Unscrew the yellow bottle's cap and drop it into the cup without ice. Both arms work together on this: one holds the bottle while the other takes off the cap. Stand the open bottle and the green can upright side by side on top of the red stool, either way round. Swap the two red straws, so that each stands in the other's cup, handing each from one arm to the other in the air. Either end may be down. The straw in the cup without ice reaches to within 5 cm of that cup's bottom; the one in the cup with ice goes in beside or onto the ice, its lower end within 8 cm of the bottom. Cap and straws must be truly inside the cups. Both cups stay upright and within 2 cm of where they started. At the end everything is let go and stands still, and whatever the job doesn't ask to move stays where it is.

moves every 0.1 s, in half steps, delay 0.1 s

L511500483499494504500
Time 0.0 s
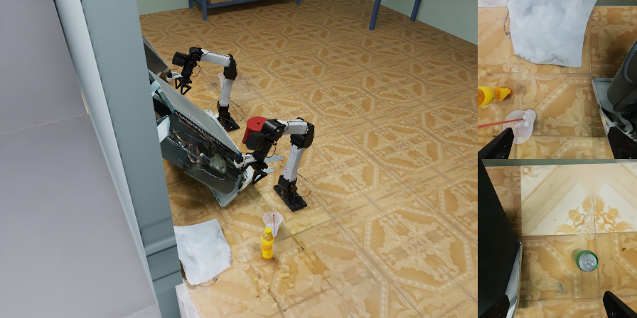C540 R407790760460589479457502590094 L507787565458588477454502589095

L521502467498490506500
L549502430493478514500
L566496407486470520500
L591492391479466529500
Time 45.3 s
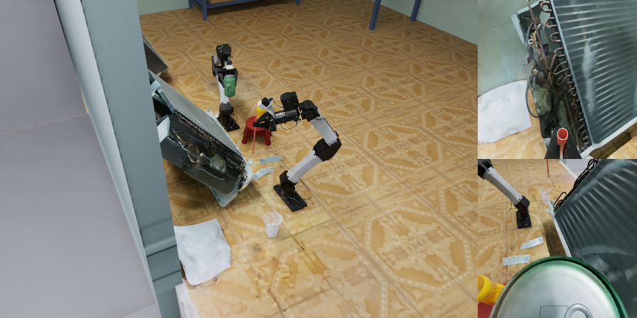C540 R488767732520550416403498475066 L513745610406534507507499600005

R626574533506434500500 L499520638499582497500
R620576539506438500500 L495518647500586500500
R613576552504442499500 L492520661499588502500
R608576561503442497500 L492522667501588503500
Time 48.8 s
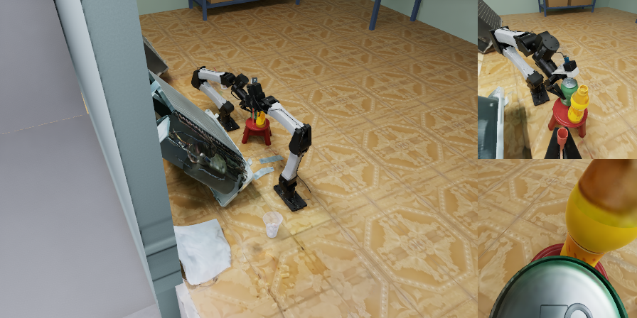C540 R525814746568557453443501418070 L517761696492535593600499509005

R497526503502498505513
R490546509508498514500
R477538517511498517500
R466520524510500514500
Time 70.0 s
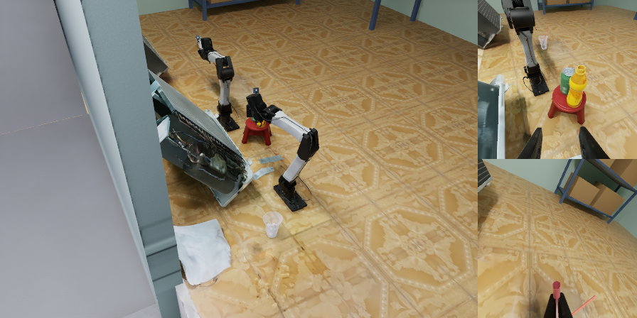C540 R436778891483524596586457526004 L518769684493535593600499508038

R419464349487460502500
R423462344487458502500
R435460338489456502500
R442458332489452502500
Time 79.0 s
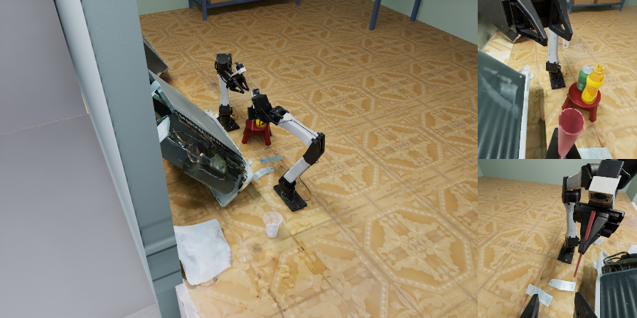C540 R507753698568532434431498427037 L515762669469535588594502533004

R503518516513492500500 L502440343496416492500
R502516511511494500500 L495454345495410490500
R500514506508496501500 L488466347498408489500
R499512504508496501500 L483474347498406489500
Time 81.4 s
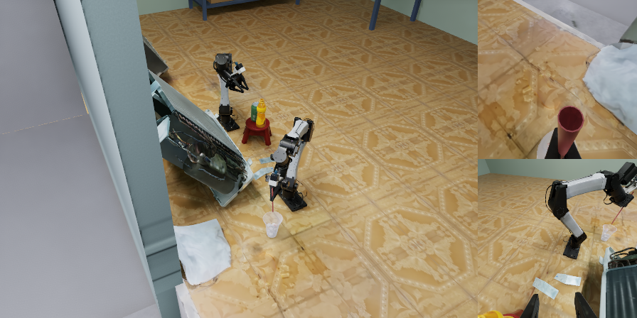C540 R507754701571535439434501425037 L533798535472563428407499536004

L491494461487498506500
L494478475485498505500
L498474482487498506500
L498478487488498504500
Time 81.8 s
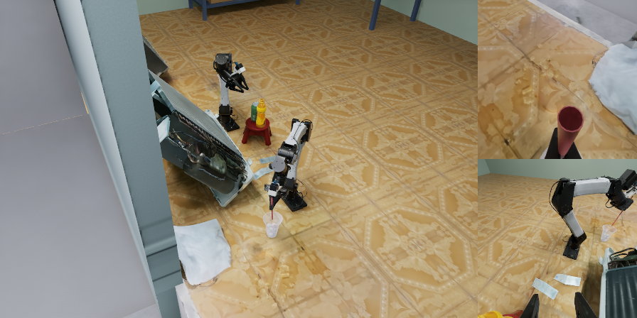C540 R507754701571535439434501425037 L532802530473563428406499534004

L498480489490498503500
L500482489490498503500
L499484491493498502500
L500488494495500502500
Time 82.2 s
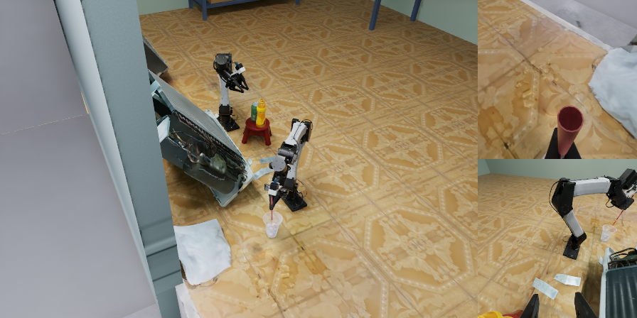C540 R507754701571535439434501425037 L532801529473561426406499534004

L501492498
L501494498
L500496500
hold
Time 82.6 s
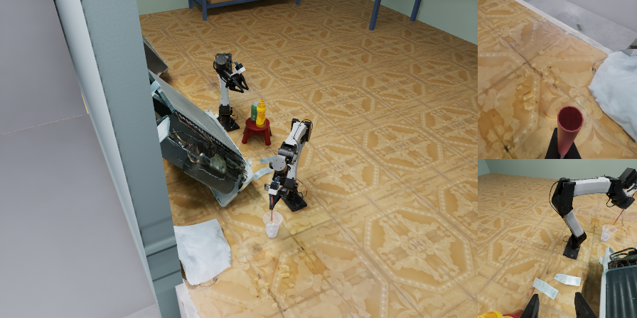C540 R507754701571535439434501425037 L532800528473560425406499533004

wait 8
L501514503498500499508
L505528504
L508556507
L511578506
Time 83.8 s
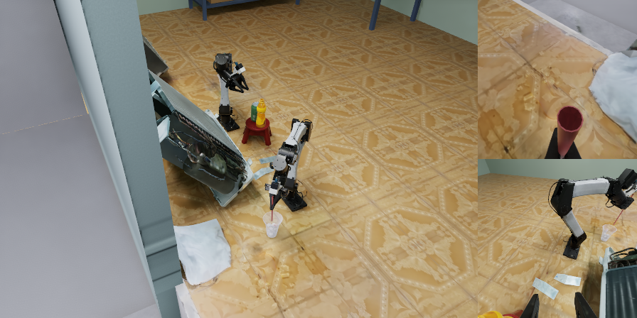C540 R507754701571535439434501425037 L533801529472559424406499533005

L509584505
L508578503
L506562502
L508552503
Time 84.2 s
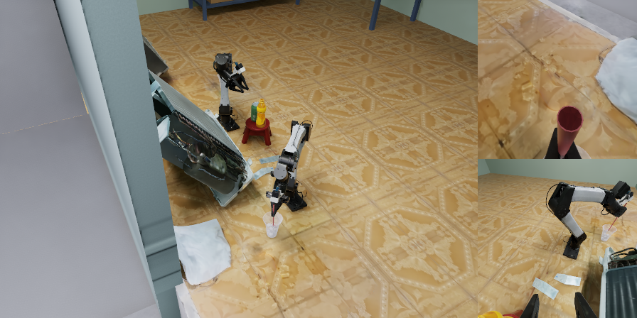C540 R507754701571535439434501425037 L535815531474561425405499532005

L507542505
L507552511
L507562515506502496500
L510574521511502493500
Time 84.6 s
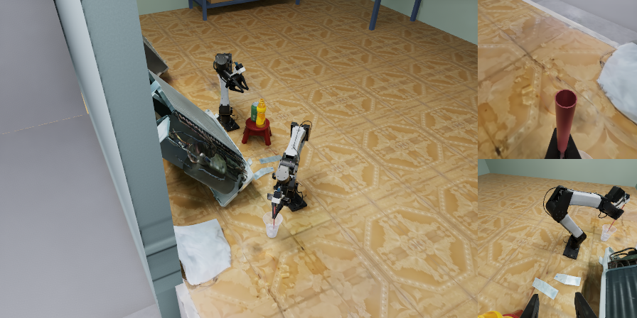C540 R507754701571535439434501425037 L536817530472554421405499532005

L510574521515502493540
L511572523521502490540
L508556520518502492523
L502532511510502495500
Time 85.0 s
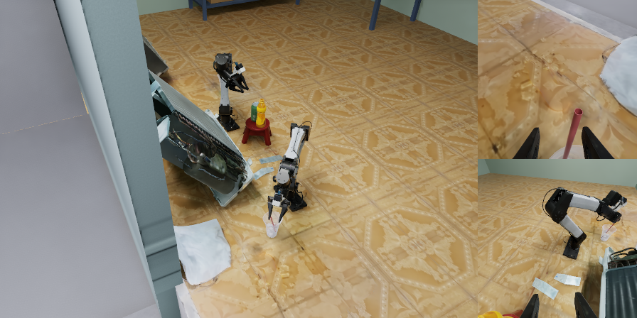C540 R507754701571535439434501425037 L537822532472556422405499532044

L505518521508502495500
L509508529508502495500
L516486549508502496500
L520464561508502496500
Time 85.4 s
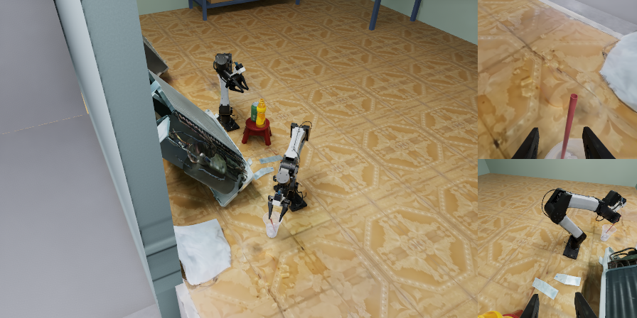C540 R507754701571535439434501425037 L538822534473557423406499533045

L524448568505502498500
L523442570505502498500
L520462563510502495500
L517482553513502494500
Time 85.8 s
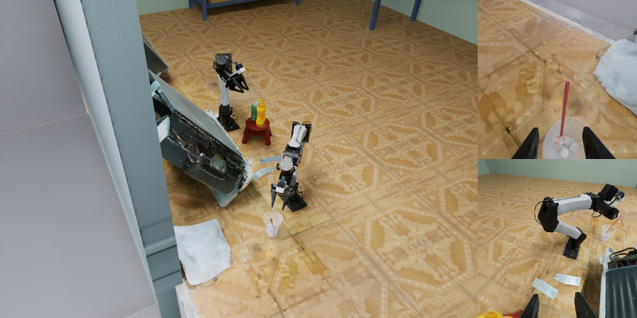C540 R507754701571535439434501425037 L541811543472553420406499533045

L511504534515500495500
L506512524512500496500
L503508514508500496500
L502500507
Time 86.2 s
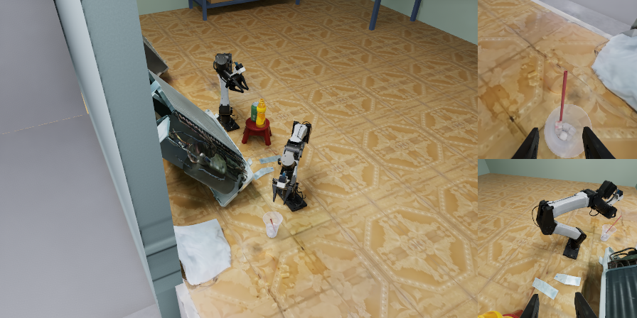C540 R507754701571535439434501425037 L543810548472558423406499533045

L502496505
L501494503
L501494503
hold
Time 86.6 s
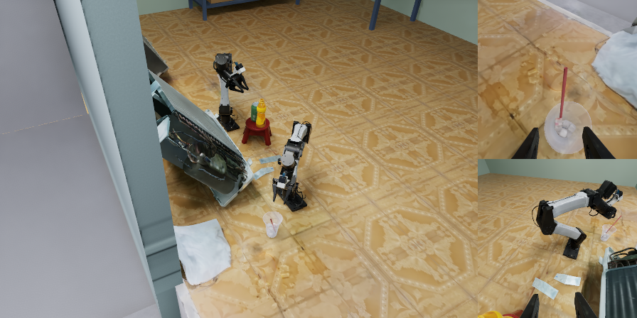C540 R507754701571535439434501425037 L543810548473559424406499533045

hold
hold
hold
hold
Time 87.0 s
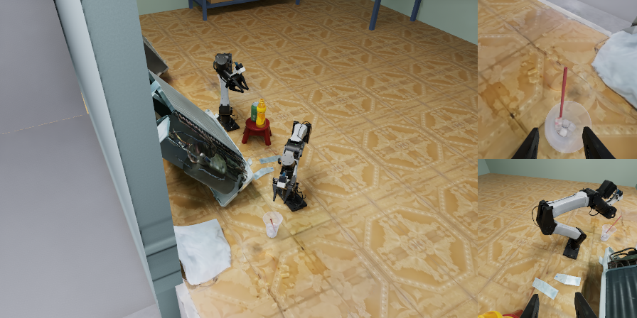C540 R507754701571535439434501425037 L543810548473559424406499533045

hold
hold
hold
hold
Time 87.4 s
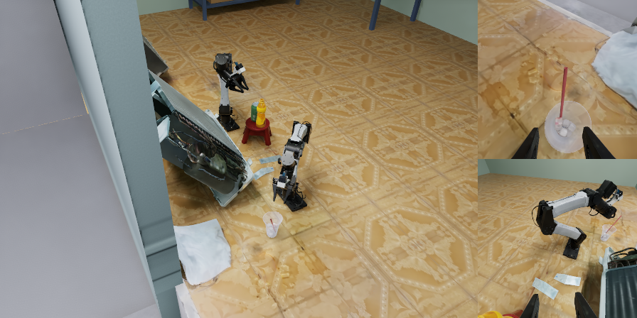C540 R507754701571535439434501425037 L543810548473559424406499533045

hold
hold
hold
hold
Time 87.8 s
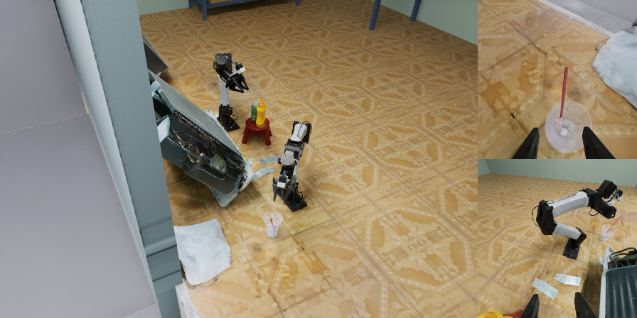C540 R507754701571535439434501425037 L543810548473559424406499533045

hold
hold
hold
hold
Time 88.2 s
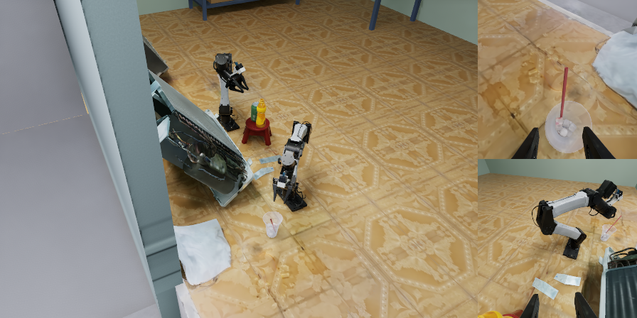C540 R507754701571535439434501425037 L543810548473559424406499533045

done
